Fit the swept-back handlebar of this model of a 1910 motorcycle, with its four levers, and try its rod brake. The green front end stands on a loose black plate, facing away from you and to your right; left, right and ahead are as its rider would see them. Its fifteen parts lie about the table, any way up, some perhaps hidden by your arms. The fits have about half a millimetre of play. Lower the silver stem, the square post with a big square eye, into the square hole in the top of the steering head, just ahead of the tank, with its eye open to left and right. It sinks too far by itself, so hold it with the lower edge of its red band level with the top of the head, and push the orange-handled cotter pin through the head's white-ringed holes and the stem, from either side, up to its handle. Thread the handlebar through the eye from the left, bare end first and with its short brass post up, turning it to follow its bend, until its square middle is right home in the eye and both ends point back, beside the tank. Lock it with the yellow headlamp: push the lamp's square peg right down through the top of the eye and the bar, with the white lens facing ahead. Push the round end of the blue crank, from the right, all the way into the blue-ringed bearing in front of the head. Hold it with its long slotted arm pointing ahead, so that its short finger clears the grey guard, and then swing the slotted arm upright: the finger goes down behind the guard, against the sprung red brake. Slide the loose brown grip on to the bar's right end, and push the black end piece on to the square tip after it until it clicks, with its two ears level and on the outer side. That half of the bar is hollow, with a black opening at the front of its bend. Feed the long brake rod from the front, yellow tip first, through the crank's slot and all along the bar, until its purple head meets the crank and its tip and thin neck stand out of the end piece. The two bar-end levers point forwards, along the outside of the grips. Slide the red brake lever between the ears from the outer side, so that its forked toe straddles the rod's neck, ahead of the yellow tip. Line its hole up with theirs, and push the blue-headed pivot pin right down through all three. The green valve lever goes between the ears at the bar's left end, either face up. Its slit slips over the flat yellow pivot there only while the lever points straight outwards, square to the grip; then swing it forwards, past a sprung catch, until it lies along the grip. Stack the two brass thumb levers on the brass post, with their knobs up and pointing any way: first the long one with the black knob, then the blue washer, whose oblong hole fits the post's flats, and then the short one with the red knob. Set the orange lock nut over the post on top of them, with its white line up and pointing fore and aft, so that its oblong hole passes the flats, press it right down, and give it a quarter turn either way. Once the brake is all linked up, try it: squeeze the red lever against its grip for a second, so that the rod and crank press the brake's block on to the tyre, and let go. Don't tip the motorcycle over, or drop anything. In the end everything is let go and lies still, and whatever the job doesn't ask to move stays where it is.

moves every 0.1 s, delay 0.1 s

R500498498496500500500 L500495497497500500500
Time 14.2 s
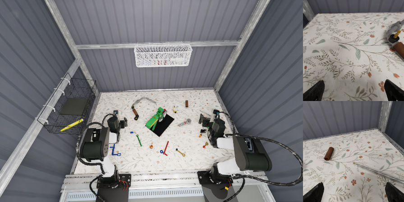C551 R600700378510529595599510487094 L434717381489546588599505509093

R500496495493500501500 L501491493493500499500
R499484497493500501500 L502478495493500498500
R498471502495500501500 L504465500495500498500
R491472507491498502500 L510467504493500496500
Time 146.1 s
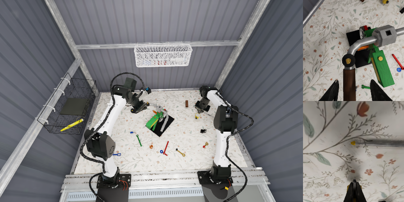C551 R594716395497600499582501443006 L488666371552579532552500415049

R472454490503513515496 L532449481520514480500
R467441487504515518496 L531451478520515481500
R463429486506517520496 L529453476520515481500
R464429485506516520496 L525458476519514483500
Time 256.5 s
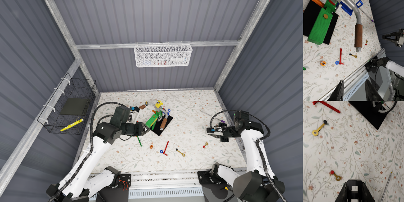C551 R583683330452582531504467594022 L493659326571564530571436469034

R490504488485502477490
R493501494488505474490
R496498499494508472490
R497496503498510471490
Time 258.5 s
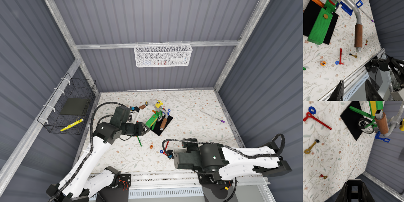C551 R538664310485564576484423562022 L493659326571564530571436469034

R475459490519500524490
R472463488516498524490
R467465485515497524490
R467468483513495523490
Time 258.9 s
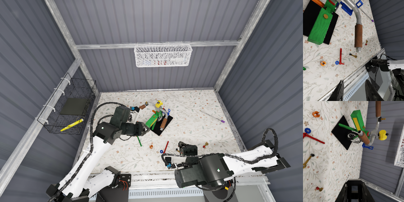C551 R531659304472551581491415551022 L493659326571564530571436469034

R461476486512495522490
R457484491511496520490
R463488495510498516490
R463496499510498512490
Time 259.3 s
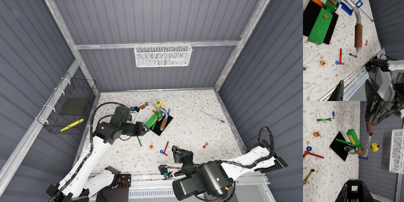C551 R521658299461543581497411546022 L493659326571564530571436469034

R462498502511498511490
R461500507511499510490
R460500510512499509490
R463498514512501510490
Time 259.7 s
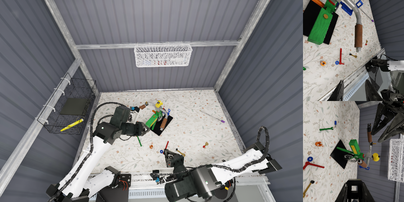C551 R512665299456539581494409541022 L493659326571564530571436469034

R466496515512501510490
R469493517513502511490
R472491519513502511490
R477489520513503511490
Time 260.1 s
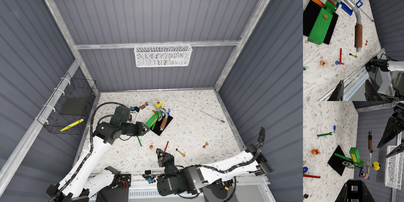C551 R504672302454533582491406532021 L493659326571564530571436469034

R481487521513504511490
R485485522514505511490
R490485523514505511490
R495483524514506511490
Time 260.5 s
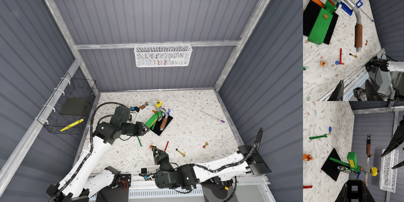C551 R499677308453524585489403522021 L493659326571564530571436469034

R499481524514507511490
R503478524513508512490
R508479525513509511490
R512478523512509511490
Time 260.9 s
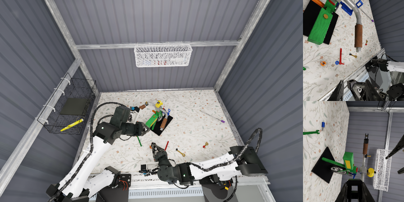C551 R500679314454515587488401511021 L493659326571564530571436469034

R514479522512509511490
R515479520510508511490
R515479519508507511490
R512478515506506511490
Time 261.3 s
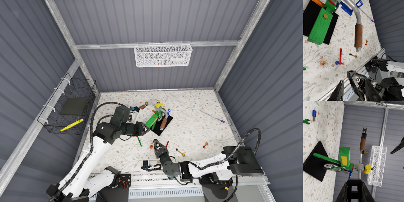C551 R503680320457507590487401501021 L493659326571564530571436469034

R510478513504505512490
R508480511503504511490
R508483511502504510490
R507484511502504510490
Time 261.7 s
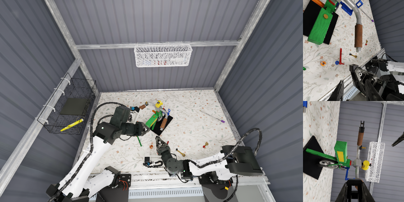C551 R506679323460504592488401499021 L493659326571564530571436469034

R507484511501503510490
R507484511501503510490
R506484508501502510490
R504482505501502511490
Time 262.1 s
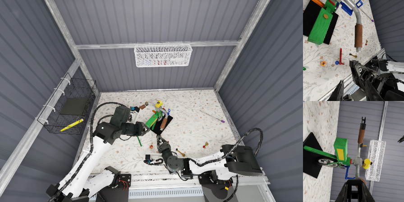C551 R507680326462504592487401499022 L493659326571564530571436469034

R504481503501502511490
R504480503501502511490
R504480503501502511490
R504481503501502511490
R503482503501502511490
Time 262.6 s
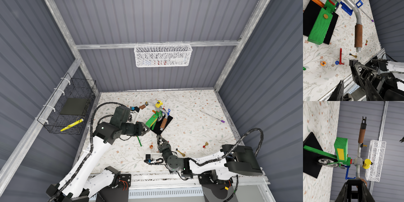C551 R507679326461503592489401499022 L493659326571564530571436469034

R502485502501502509490
R501490501501501506490
R501493501501501504490
R501496501
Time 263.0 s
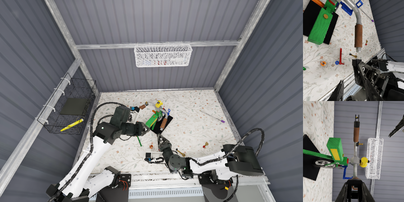C551 R507676327462500592496400498022 L493659326571564530571436469034

R501498501
hold
hold
hold
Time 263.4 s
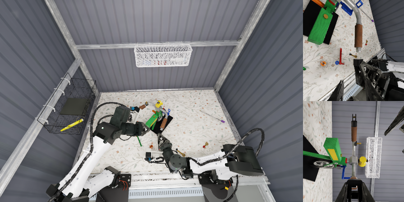C551 R507675327462499593497400497022 L493659326571564530571436469034

hold
R500501501
R501501503
R501501503
R501501503500500500490
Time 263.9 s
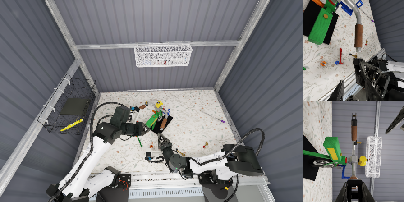C551 R508675328463499593497400497022 L493659326571564530571436469034

R501501502
R501501502
R501501502
R500502502500499500490
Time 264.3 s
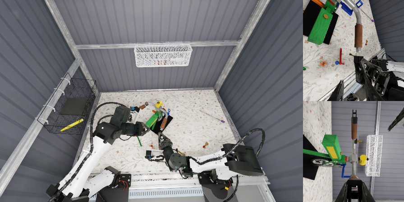C551 R509675329465499594497400498022 L493659326571564530571436469034

R500502501
R500501501
R500502501
R500502502
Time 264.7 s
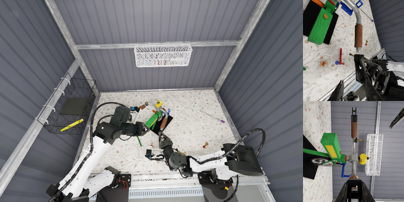C551 R509675330466499594498400498022 L493659326571564530571436469034

R500502501
R499502501
R499502501
R499502501
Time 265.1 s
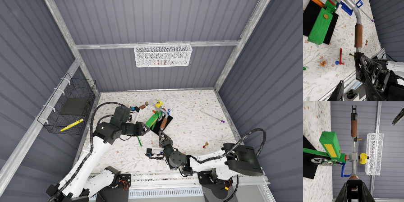C551 R510675331466498594498400498022 L493659326571564530571436469034

R500502501
R500502501
R500502501
R500502501
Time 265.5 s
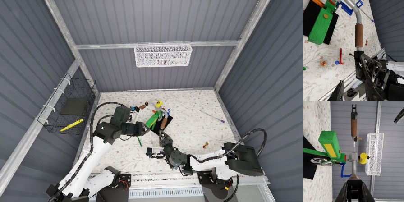C551 R510675332466498594498400498022 L493659326571564530571436469034

R500502501
R500502501500498500490
R500502500
R500502500
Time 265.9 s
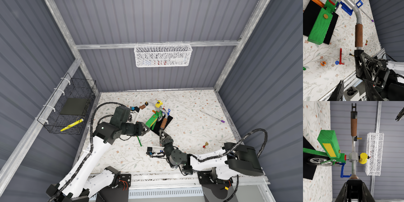C551 R510675333466498594498400497022 L493659326571564530571436469034

R500502500
R500502500
hold
hold
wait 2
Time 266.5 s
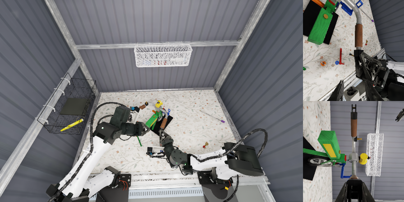C551 R510675333465498593498400497022 L493659326571564530571436469034

hold
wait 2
R501500502
R501500503499499500490
R501500505
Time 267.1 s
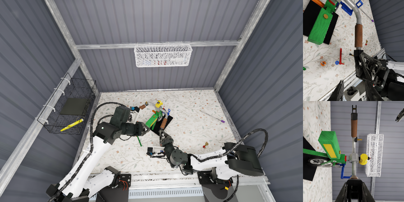C551 R510675333464498593498400497022 L493659326571564530571436469034

R502501505
R502502505
R502502504
R500501503
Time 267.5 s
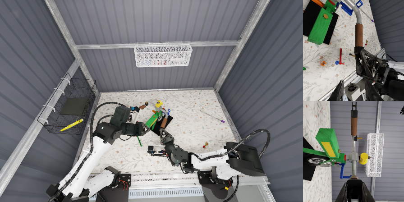C551 R511674335464498593498400497022 L493659326571564530571436469034

R500501502
R500501501
R501502501
R501502502
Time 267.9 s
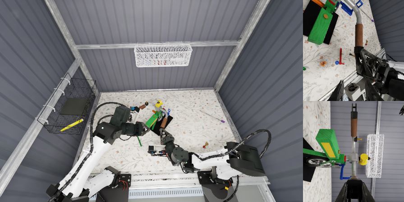C551 R511674335463499593498400498022 L493659326571564530571436469034

R501502502
R501501501
R501501501
R501501501
R500501501
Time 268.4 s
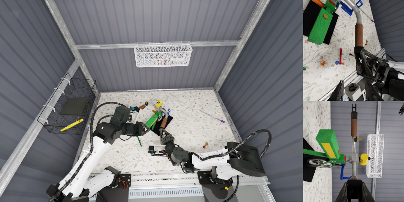C551 R511675335462499593498400498022 L493659326571564530571436469034

hold
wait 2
R500501501500501499528
R500500501500501499528
R500500500500501499523
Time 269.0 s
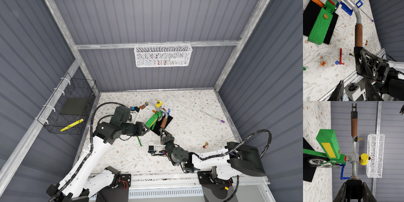C551 R512675336464500593497400499048 L493659326571564530571436469034

R497498497
R504498485501502501500
R512498475501504501500
R505500464500500500500
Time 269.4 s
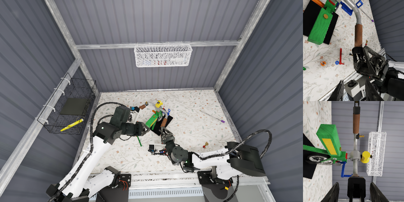C551 R513676334466500594496400499048 L493659326571564530571436469034

R498501460500496499500
R494502468500496498500
R484501473498492497500
R476496476497489498500
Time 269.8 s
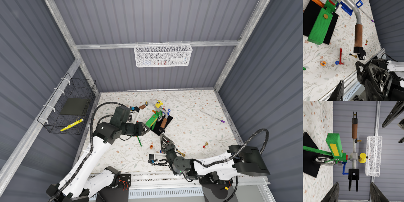C551 R511676322460500592495400498048 L493659326571564530571436469034

R475493480497489499500
R470486478496484501500
R466484475494481501500
R467483475494481502500
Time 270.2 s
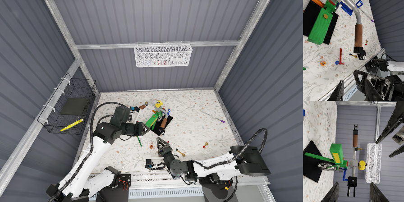C551 R504673318451504587494400501048 L493659326571564530571436469034

R464480471492478502500
R464481469490475502500
R465479465488472502491
R467477463487471502491
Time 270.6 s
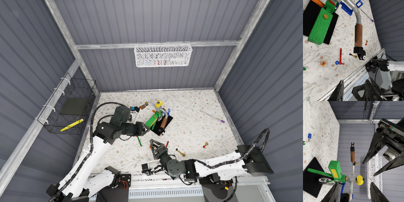C551 R494666311435509576497400509045 L493659326571564530571436469034

R472479461485471501494
R476480460484471501500
R483479461483472501500
R488477464482473502500
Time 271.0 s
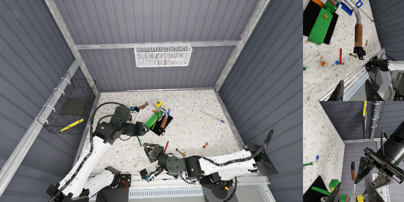C551 R487659302419517556494403522039 L493659326571564530571436469034

R496461476484479506500
R502446488486484510500
R508435505490492514500
R511431514493497516500
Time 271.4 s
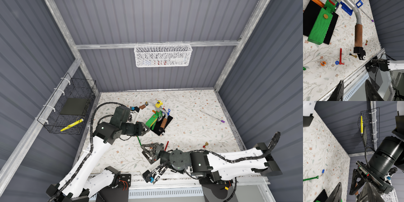C551 R487645299410517541498406534039 L493659326571564530571436469034

R514433520496501516500
R516435523498503516500
R520437526500505515500
R523437528501506515500
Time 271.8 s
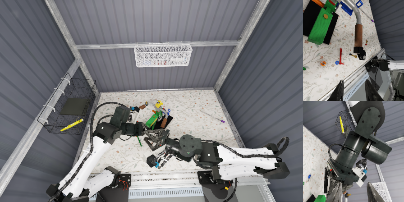C551 R492627309412505547513408536039 L493659326571564530571436469034

R524448530502508511500
R523459530502508508500
R521469529502508505500
R518482531501509500500
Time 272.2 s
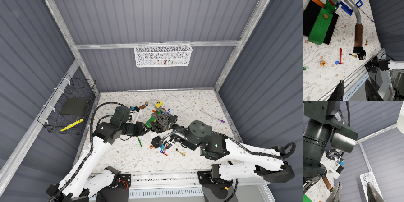C551 R499614321418498557525409533039 L493659326571564530571436469034

R517491533500510497500
R514499536500511494500
R513508538499511491500
R512513538498511489500
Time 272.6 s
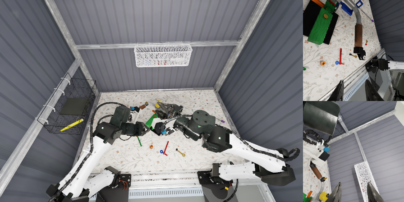C551 R504613333426502568526408531039 L493659326571564530571436469034

R513513534498510489500
R509507523500507492500
R508504519500506494500
R507501517501505496500
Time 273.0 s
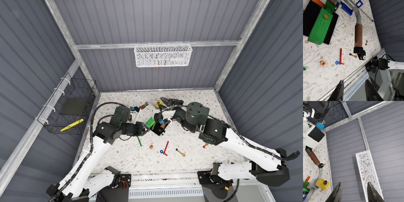C551 R508618343434512574519407532039 L493659326571564530571436469034

R508499517501505497500
R507498515501504498500
R505497512501503498500
R503495510502503499500
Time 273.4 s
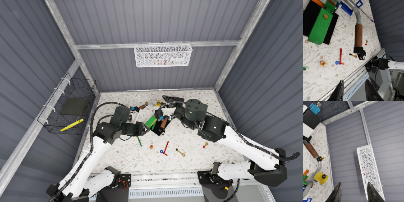C551 R511620348439515578518407532039 L493659326571564530571436469034

R502495509502502499500
R502495509502502499500
R503495509502502499500
R502494508502502499500
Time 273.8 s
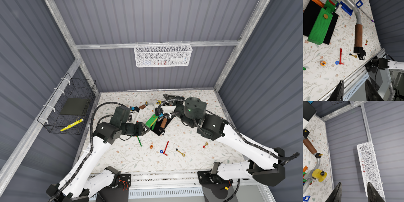C551 R512621351442517579517407532039 L493659326571564530571436469034

R501493505
R500492503
R499492502
R499492502
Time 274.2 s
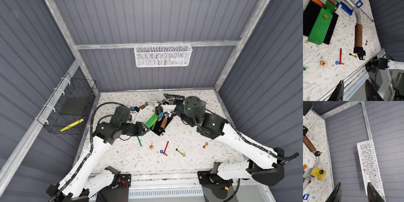C551 R513622352442518580517407533039 L493659326571564530571436469034

R499492502
R499493501
R499495501
R499496501
